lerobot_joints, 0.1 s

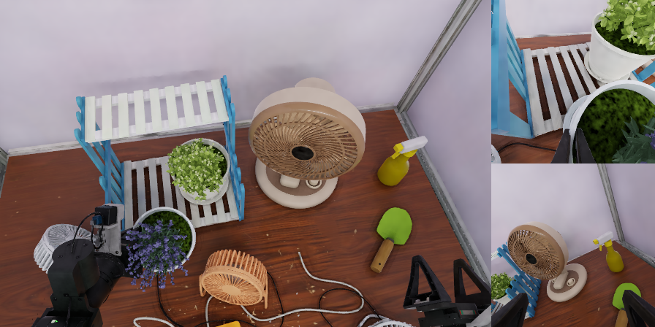R joints 2 10 19 -9 10 25, 234 -325 257, 99 -13 0, -12 -90 -42, 93. L joints -11 91 47 12 10 -2, 430 186 119, 78 -34 -53, -33 -94 13, 6. Camera 161 12 807, 49 -10 -86, -19 -98 1
{"right_j1.pos": 1.5, "right_j2.pos": 10.3, "right_j3.pos": 18.9, "right_j4.pos": -8.7, "right_j5.pos": 9.7, "right_j6.pos": 24.9, "right_grip.pos": 100, "left_j1.pos": -10.9, "left_j2.pos": 90.8, "left_j3.pos": 46.6, "left_j4.pos": 12.3, "left_j5.pos": 10.2, "left_j6.pos": -2.1, "left_grip.pos": 6}

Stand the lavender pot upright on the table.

{"right_j1.pos": 1.5, "right_j2.pos": 10.3, "right_j3.pos": 18.9, "right_j4.pos": -8.7, "right_j5.pos": 9.7, "right_j6.pos": 24.9, "right_grip.pos": 100, "left_j1.pos": -10.8, "left_j2.pos": 89.6, "left_j3.pos": 48.5, "left_j4.pos": 8.8, "left_j5.pos": 10.1, "left_j6.pos": -1.7, "left_grip.pos": 0}
